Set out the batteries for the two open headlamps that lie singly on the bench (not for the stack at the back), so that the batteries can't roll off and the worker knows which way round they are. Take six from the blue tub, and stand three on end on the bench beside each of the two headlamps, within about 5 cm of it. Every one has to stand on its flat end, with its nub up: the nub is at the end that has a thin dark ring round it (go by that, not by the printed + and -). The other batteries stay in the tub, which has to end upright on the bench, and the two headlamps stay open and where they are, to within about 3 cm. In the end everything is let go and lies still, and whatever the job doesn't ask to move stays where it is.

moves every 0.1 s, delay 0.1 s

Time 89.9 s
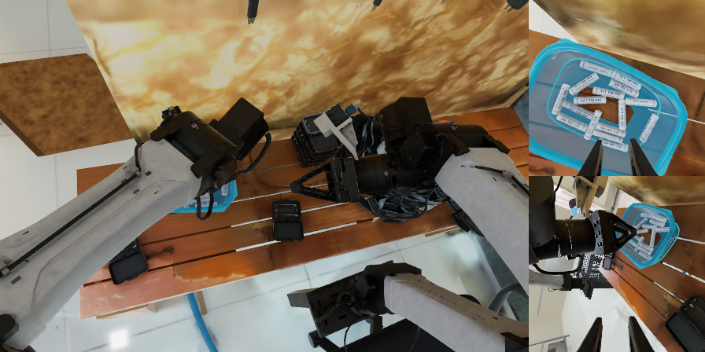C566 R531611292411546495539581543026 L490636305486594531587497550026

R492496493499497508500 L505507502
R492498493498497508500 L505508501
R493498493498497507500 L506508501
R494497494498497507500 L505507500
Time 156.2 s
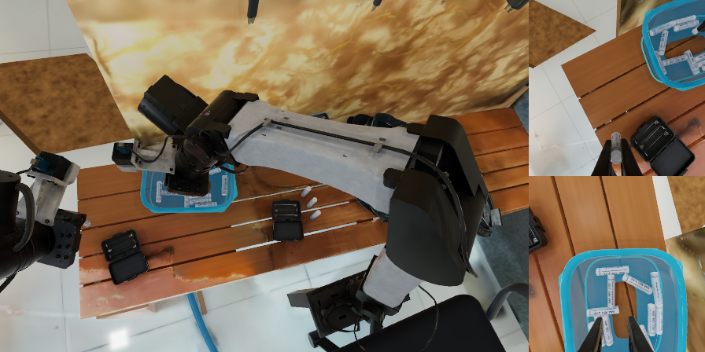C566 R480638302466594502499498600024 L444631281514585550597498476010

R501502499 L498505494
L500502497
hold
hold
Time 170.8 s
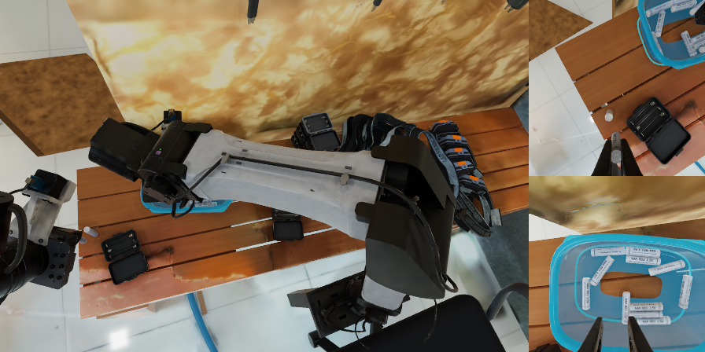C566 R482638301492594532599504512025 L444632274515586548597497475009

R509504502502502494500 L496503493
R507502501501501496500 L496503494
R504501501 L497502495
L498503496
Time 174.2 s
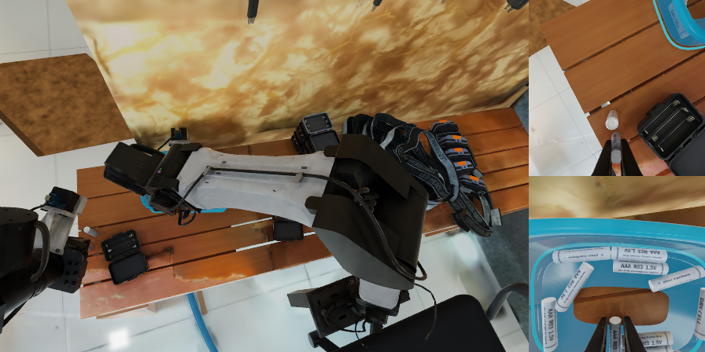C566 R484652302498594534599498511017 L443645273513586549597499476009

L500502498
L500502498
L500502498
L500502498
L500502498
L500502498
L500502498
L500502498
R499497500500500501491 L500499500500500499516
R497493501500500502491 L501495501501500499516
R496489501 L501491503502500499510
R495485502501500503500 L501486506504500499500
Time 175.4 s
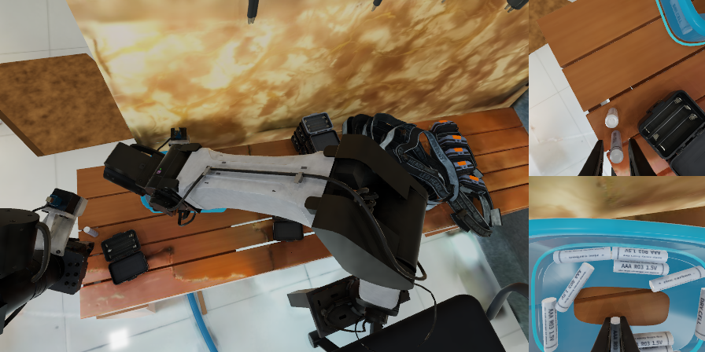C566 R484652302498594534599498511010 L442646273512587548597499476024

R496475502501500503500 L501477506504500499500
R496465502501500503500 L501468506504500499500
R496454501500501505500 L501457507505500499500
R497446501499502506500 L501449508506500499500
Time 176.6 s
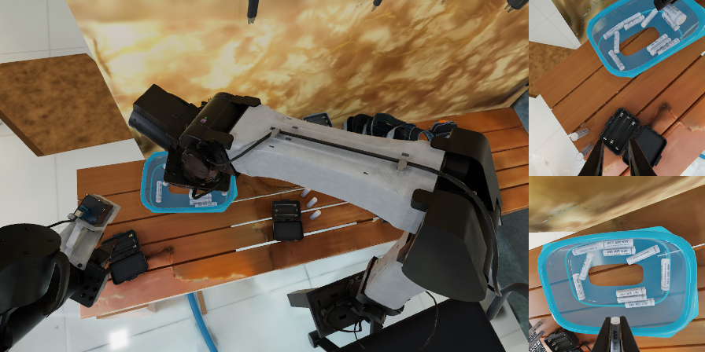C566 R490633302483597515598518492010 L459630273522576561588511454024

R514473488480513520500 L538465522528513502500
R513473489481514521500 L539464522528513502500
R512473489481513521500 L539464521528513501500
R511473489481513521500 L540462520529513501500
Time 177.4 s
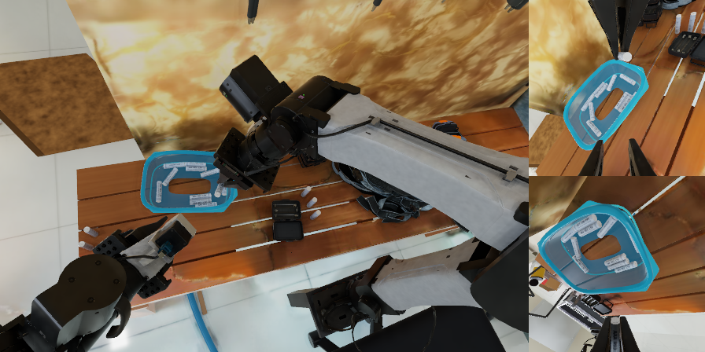C566 R503625298456589491582536456010 L483624278540551576568539438024

R494482496496502510500 L525466517521508498500
R495485497498501508500 L526468517520509498500
R496486497499501507500 L522470514517507497500
R497487498499501506500 L519468515515506496500
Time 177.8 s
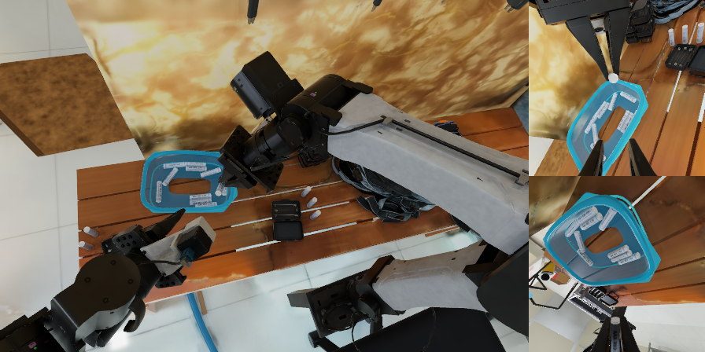C566 R502624297451587488579538452010 L489622281545543578561549438024

R498488499500501505500 L519468515514506495500
R498491500500500503500 L518471515513505495500
R499496501 L517470516512505494500
R500498501 L516468516512504494500
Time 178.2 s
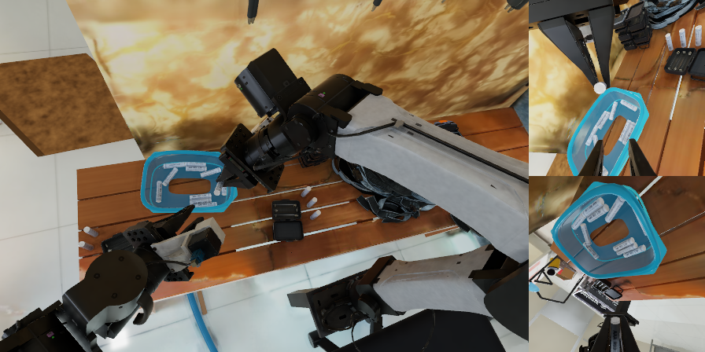C566 R502621296448584488577541451010 L492623283548540578557553438024

R500499502 L516467516512504494500
L515468516511504494500
L513469514510503494500
L511470512509502494500
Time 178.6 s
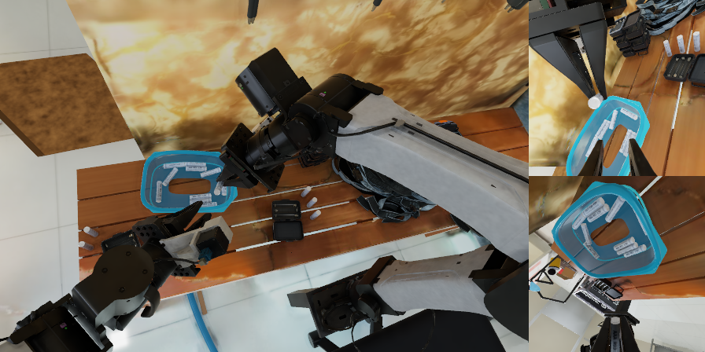C566 R502621297447584488577541451010 L495623285551537578555555438024

L508470511509502494500
L507471510508501494500
L507472510508501495500
L506473510507501495500
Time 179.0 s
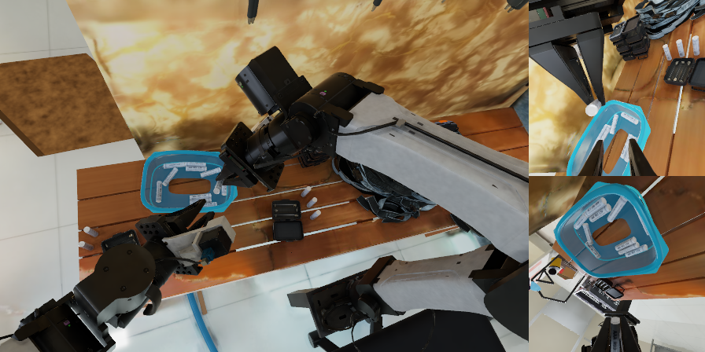C566 R501620297447584488577542451010 L496621286552535578555556438024

L505477508506501495500
L502485505504500497500
L500493502
L499497501
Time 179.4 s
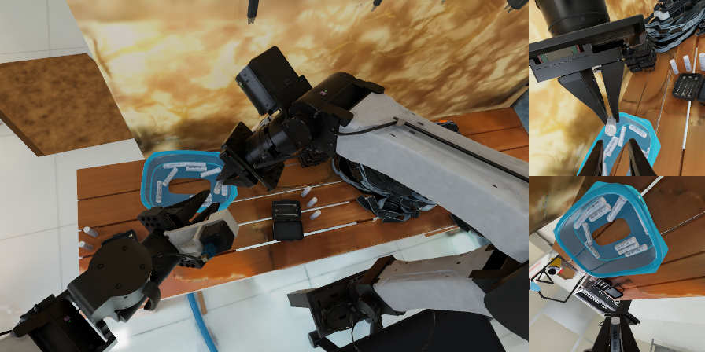C566 R501620297447584488577541451010 L498616288554528579557557441024

L499498501
L499498500
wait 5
L502499503
L504499506
L506501508
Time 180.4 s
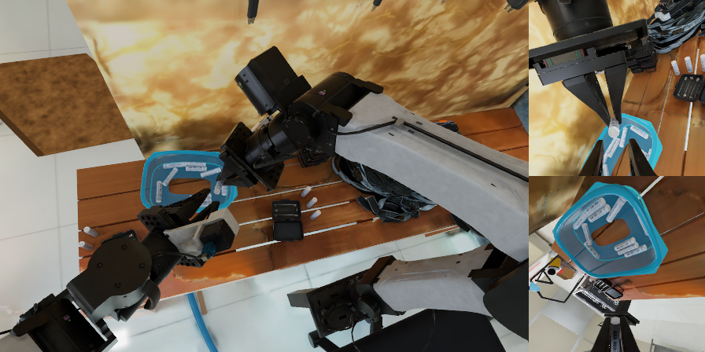C566 R502620297447584488577541451010 L498615288554527579557557441024

L506506508
L505512508
L504513508498500502500
L504512508
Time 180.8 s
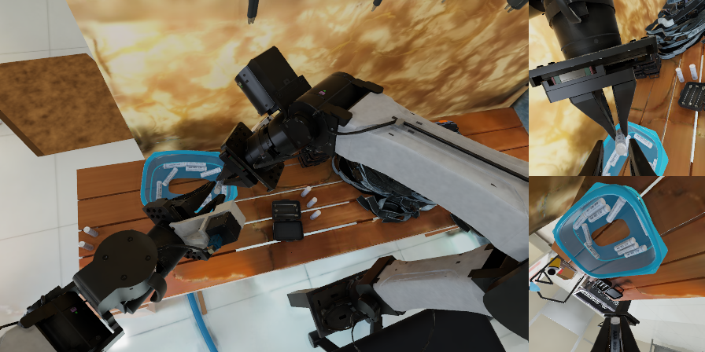C566 R502620297448584488577541451010 L500613291555526580558557442024

L503510505
L502510503
L501509501
L501509501
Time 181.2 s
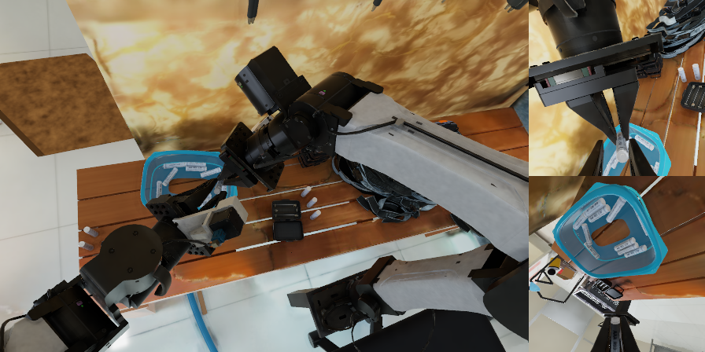C566 R502620297448584488577541451010 L500614292554526580558558442024

L501509501
L501509501
L501508501
L501505500
L500502500
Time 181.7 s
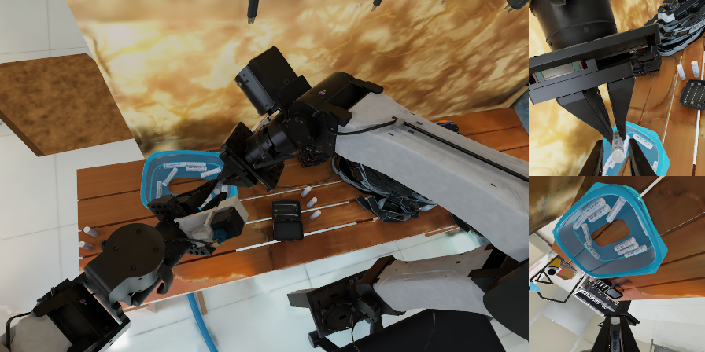C566 R502620297448584488577541451010 L501616292554528579557557441024

hold
hold
hold
L500501500500500500483
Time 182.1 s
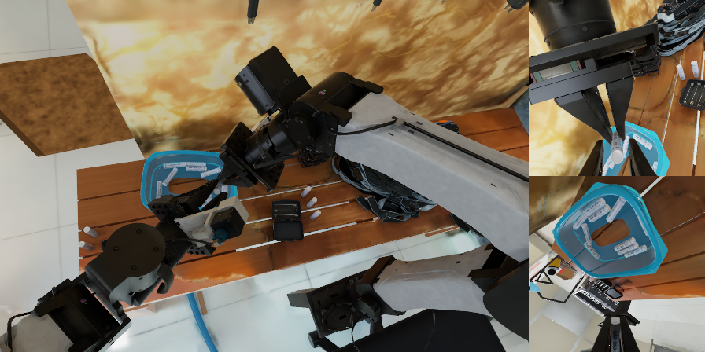C566 R502620297448584488577541451010 L501616292554527579557557441024

L500501500500500500483
L500501500500500500492
hold
hold
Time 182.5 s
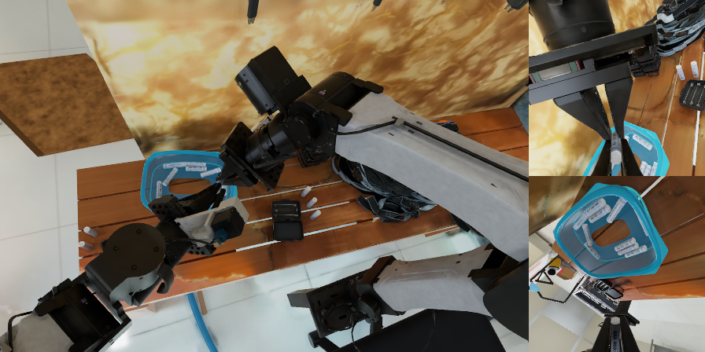C566 R502620297447584488577541451010 L501616292555527579557557441010

hold
R499497500501500501516 L498504496498499501500
R499493501501499501516 L496507492497498501500
R499492501501499501510 L494501484496498501500
R501491501 L491496477496497501500
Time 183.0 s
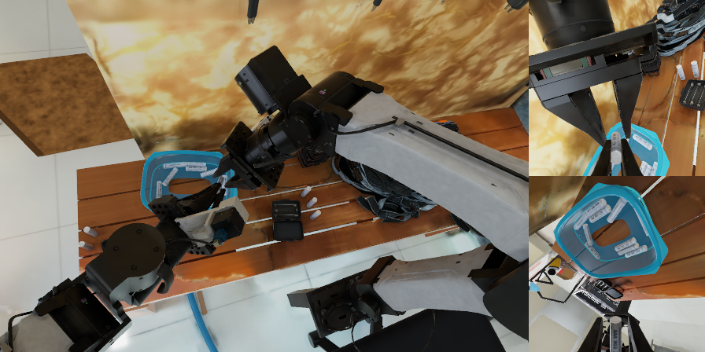C566 R501620297447584488577542452025 L501616292554528579557557441010

R503493500 L478496472490493499500
R504494499 L468500472485489497500
R504493499 L457512475480485497500
R504492499 L453523477476483498500
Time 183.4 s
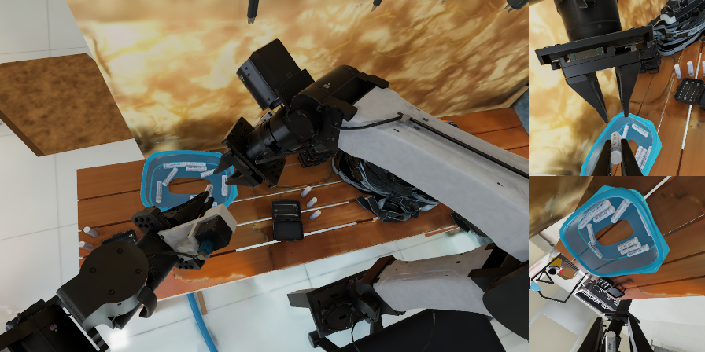C566 R502618298447584489577542452025 L495611286551530581562553442010

R505492498 L451530478473482498500
R504491498 L449531479472481498500
R504490498 L447532478472481498500
R504488498 L447532475472481498500
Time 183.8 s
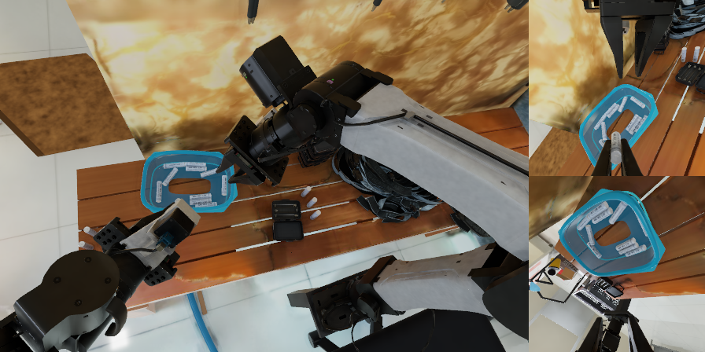C566 R503617298448585488577541452025 L483614282540544581573538443010

R504489498 L462527479479487499500
R504489497 L464525477479487498500
R505487497 L463525476478487498500
R503487497 L468520478481489498500
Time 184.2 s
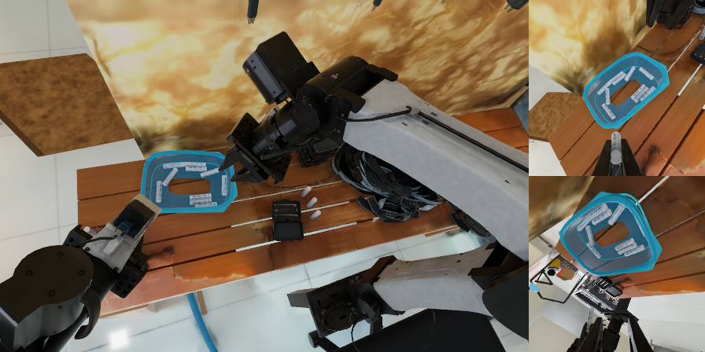C566 R504616299449585488578540451025 L471619278529558576582525449010

R504486497501499503500 L467517477481488497500
R505485496501499503500 L466517475480488496500
R505486496 L472512479483490497500
R504487497 L473511479484490496500
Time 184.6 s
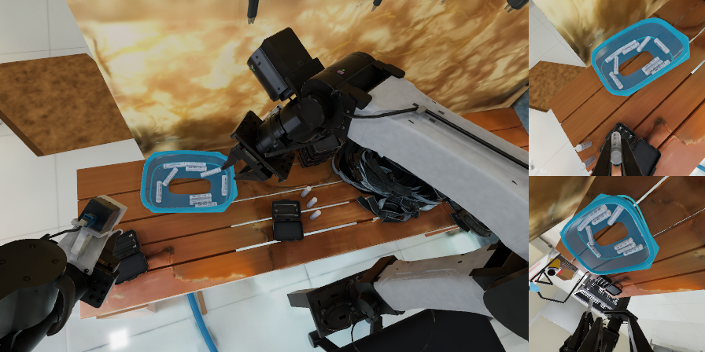C566 R505615299449585488578540451025 L460624274520570569589516458010

R504488496 L477511479484491496500
R504489496500500502500 L474511480484490496500
R503489496 L482507483488493497500
R502489496 L488507484489495497500
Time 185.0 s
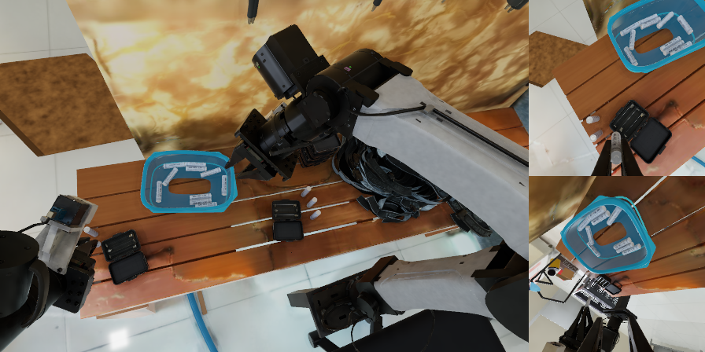C566 R506614299449585488578540451025 L451627270515578561594508466010

R502490497 L491508486490496498500
R502490497 L491508487491495498500
R502490497 L492508489492495498500
R501490497 L493508489492496498500
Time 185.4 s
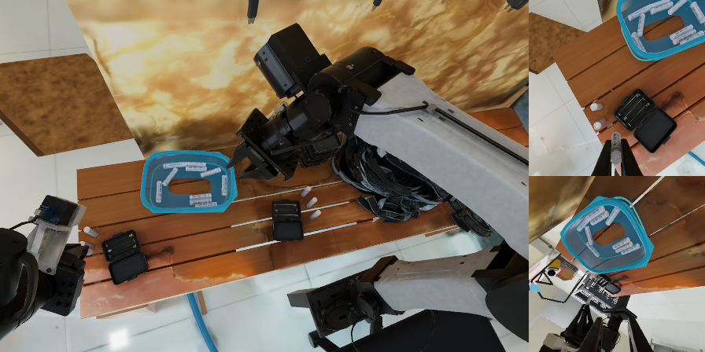C566 R507614299449585488578539451025 L448630268514582556595504470010

R501490497 L493509489492496498500
R501490497 L493509489492496499500
R501490497500500503500 L494509489492496499500
R501491497 L495508489493497499500
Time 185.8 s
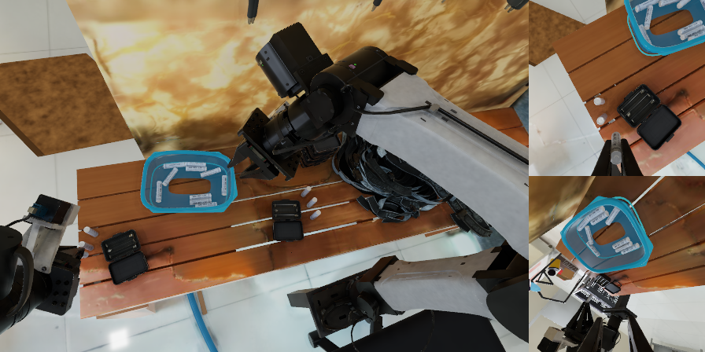C566 R507613299449585488577540451025 L446631267514584553596501473010

R500495498 L497506490494498499500
L498504491495499500500
L498504491495499500500
L498503491496499500500
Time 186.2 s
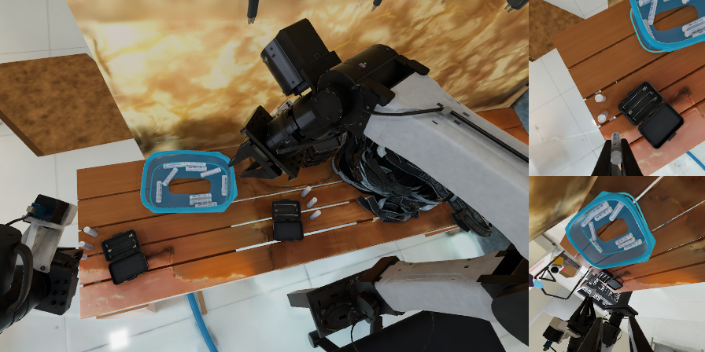C566 R507611298447584488577542451025 L446632267513585551597500475010

L498502491496499500500
L499501493497499500500
L499500495
L500498498
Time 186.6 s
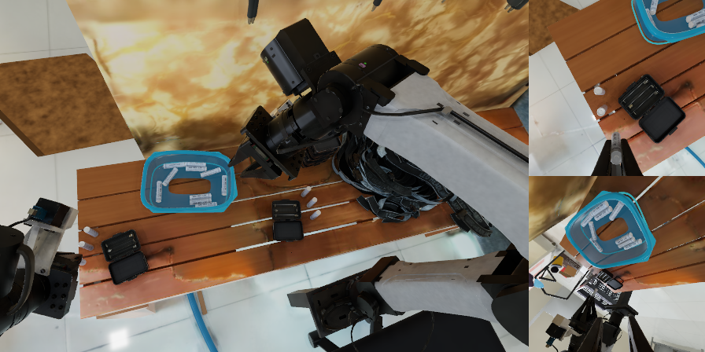C566 R507611298447584488577542451025 L445634265513587548597499475010

L501497500
L501497501
L501498502
hold
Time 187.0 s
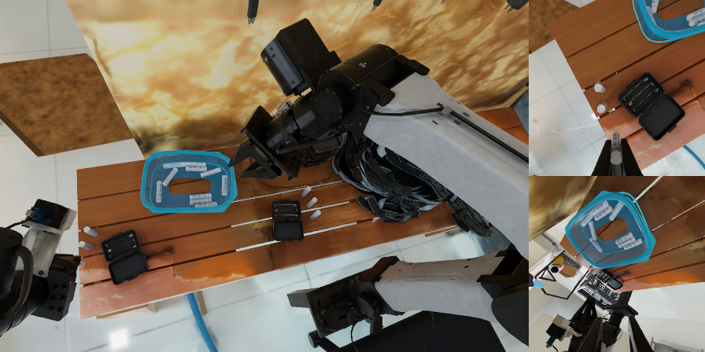C566 R507611298447584488577542451025 L445633265513587548597499476010

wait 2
L500510501503500499500
L500518502505500499500
L500522501505500499500
L500523500
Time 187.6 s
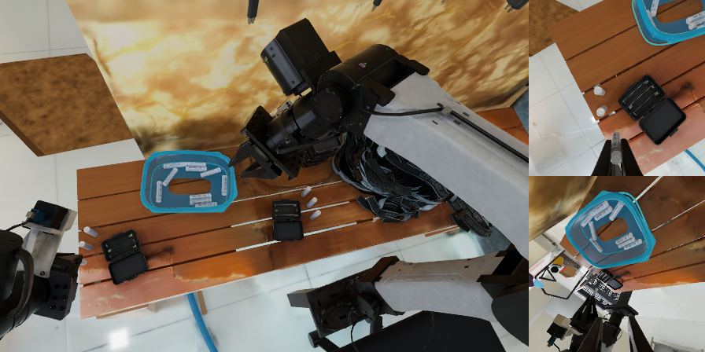C566 R507611298447584488577542451025 L445635265513586550597499476010

L501518503
L501517503
L500518501
L499516499
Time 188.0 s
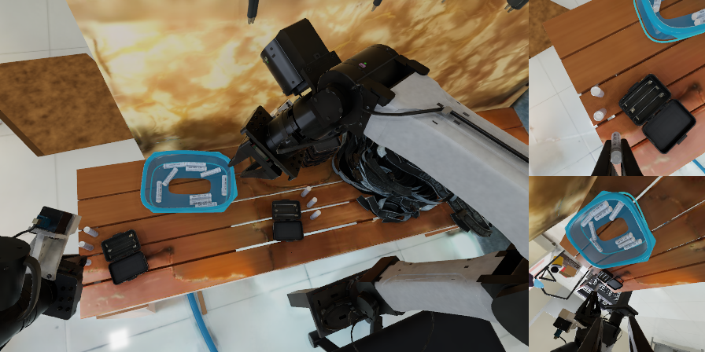C566 R507611298447584488577542451025 L445639265514584552597499476010

L499512498
L498510498
L498511496
L498511496
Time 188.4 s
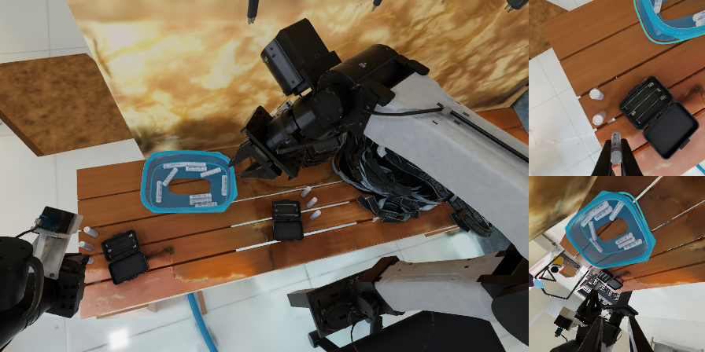C566 R507611298447584488577542451025 L446640266514583553597499476010

L498512495
L498513496
L499511498
L500510500
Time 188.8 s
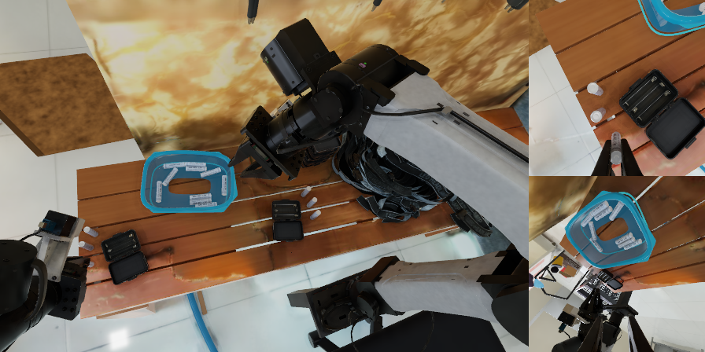C566 R507611298447584488577542451025 L445643265514584552597499476010

L500509501
L500507501
L500504501
L500503500
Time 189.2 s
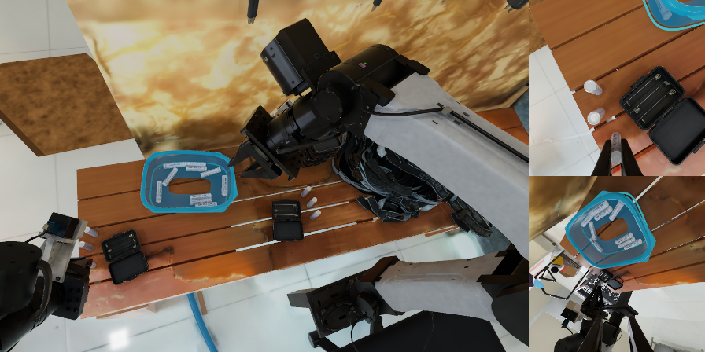C566 R507611298447584488577542451025 L445645265514584552597499476010

L500503499
L500503498
L499503498
L499503498
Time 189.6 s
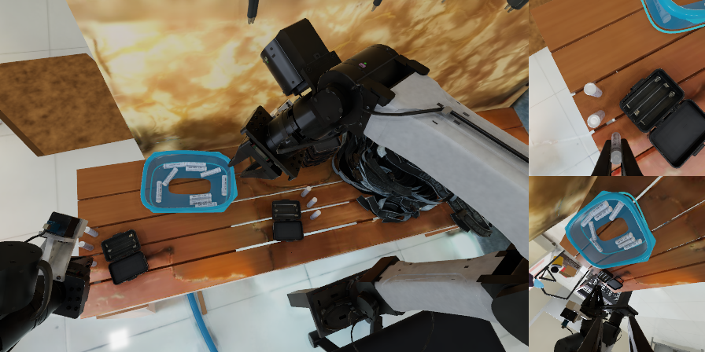C566 R507611298447584488577542451025 L445645266514584553597499476010

L499503498
L499503498
L499503498
L499503497
L500503497
L499503497
L499502497
L499499499499500500515
L500496500500500500515
L501491503502500500510
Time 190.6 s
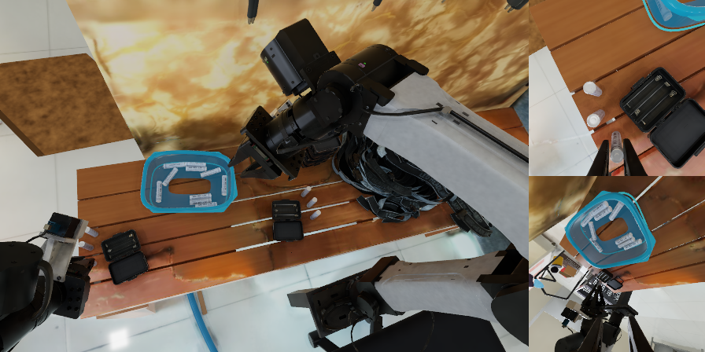C566 R507611298447584488577542451025 L445646265514584552597499476019

L503484507504501499500
L502475508505500499500
L502466509505500498500
L503453510506500498500
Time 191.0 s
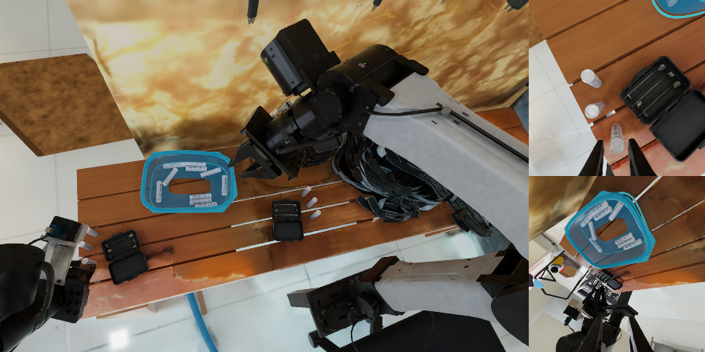C566 R507611298447584488577541451025 L445647263513586549597499476024

L503446511507500498500
L502456502505501499500
L499469494
L498480489501501500500
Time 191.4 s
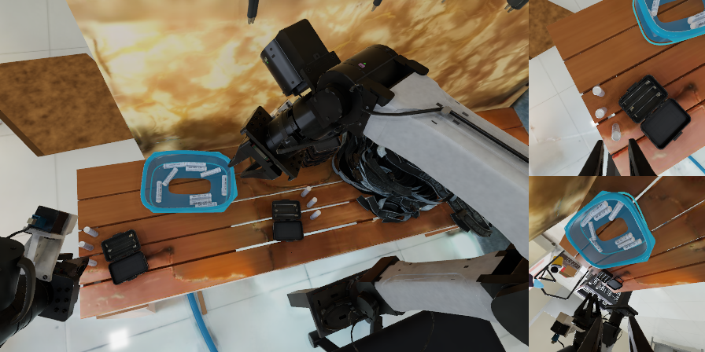C566 R507611298447584488577541451025 L445636264514584552597499476024

L498482491
L499482495502500499500
L499481497
L500481497503500499500
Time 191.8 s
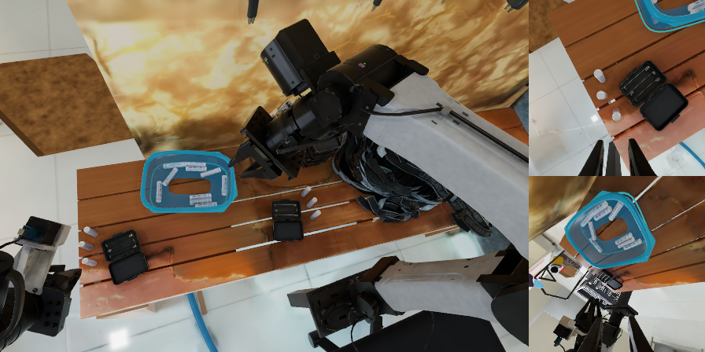C566 R507611298447584488577541451025 L444635260513586549597499476024

L500480498504501499500
L501480501504501499500
L501480504505500499500
L503480506505500498500
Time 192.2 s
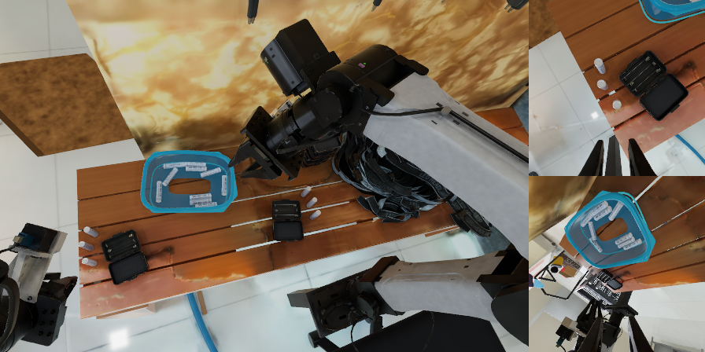C566 R507611298447584488577541451025 L443635257513587548597499476024

L503479508506500498500
L503479509507500498500
L503478510507500498500
L503481509506500498500
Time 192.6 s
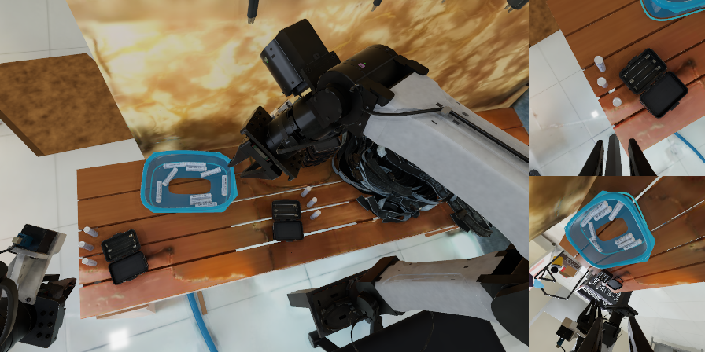C566 R507611298447584488577541451025 L443634257513587548597499476024

L502489505504500499500
L501497501
hold
hold
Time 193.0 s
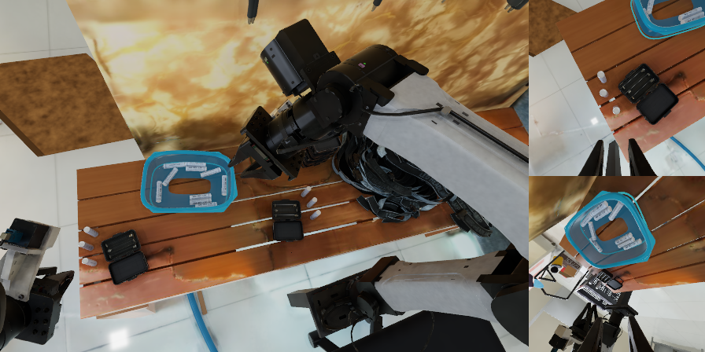C566 R507611298447584488577541451025 L443630259514584552597499476024

hold
hold
hold
hold
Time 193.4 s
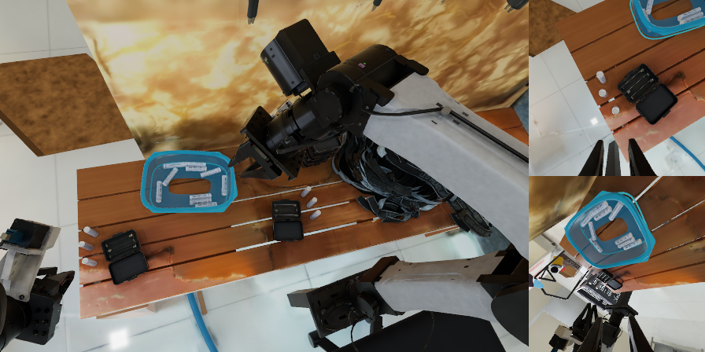C566 R507611298447584488577541451025 L444630259514584552597499476024

hold
hold
hold
hold
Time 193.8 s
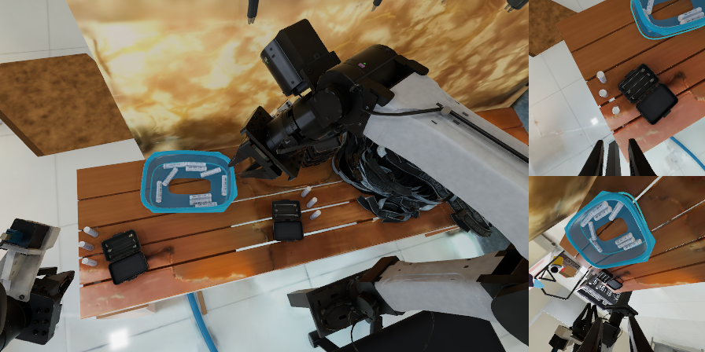C566 R507611298447584488577542451025 L444630259514584552597499476024

hold
hold
hold
hold
